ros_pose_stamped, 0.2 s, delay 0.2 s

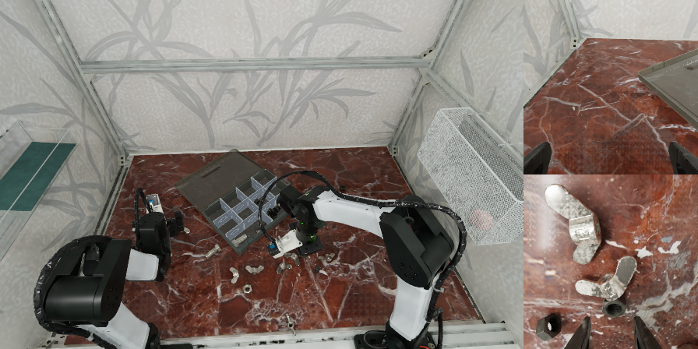R 263 -103 35, 0 0 -100, 95 30 0, 33. L 384 342 81, 90 27 -35, 27 -96 -7, 93. Camera -120 36 816, 67 -3 -74, -5 -100 0
right_pose: {position: {x: 0.2634, y: -0.1029, z: 0.0349}, orientation: {x: -0.593, y: -0.805, z: 0.000, w: 0.003}}
right_gripper: {position: 0.0334}
left_pose: {position: {x: 0.3843, y: 0.3421, z: 0.0809}, orientation: {x: -0.816, y: -0.090, z: -0.561, w: 0.106}}
left_gripper: {position: 0.0928}

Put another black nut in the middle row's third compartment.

right_pose: {position: {x: 0.2620, y: -0.1002, z: 0.0164}, orientation: {x: -0.582, y: -0.813, z: 0.006, w: 0.003}}
right_gripper: {position: 0.0340}
left_pose: {position: {x: 0.3843, y: 0.3422, z: 0.0810}, orientation: {x: -0.816, y: -0.090, z: -0.561, w: 0.106}}
